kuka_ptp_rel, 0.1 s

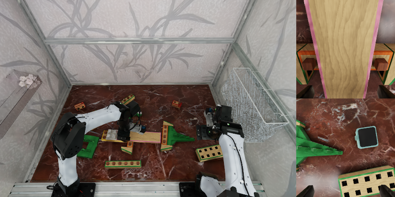R joints -14 59 52 -59 -5 -13, 230 -347 171, 42 0 -91, 0 -100 0, 82. L joints -40 113 83 -61 0 54, 279 70 66, 0 0 -100, -100 8 0, 81. Camera -130 -57 876, 64 0 -77, 0 -100 -1

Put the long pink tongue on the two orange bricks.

L: PTP_REL {A1 -1.17, A2 0.45, A3 1.79, A4 0.39, A5 1.34, A6 -1.21}
L: GRIP(81.8)
